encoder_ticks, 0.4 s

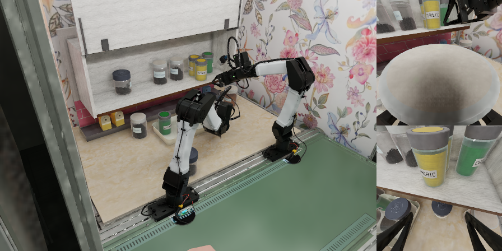R joints 4 81 59 -7 -8 -4, 434 -253 224, 85 20 -48, 22 -98 -1, 91. L joints -67 110 53 40 -40 -9, 286 -106 136, 87 -43 -22, -45 -89 -5, 79. Camera -668 694 866, 69 -47 -54, -56 -83 0
2090,2968,2714,1967,1954,2005,91,1283,3304,2656,2499,1594,1950,79

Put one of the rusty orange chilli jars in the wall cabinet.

2100,2918,2544,2160,2080,2066,92,1346,3168,2635,2416,1579,1939,60
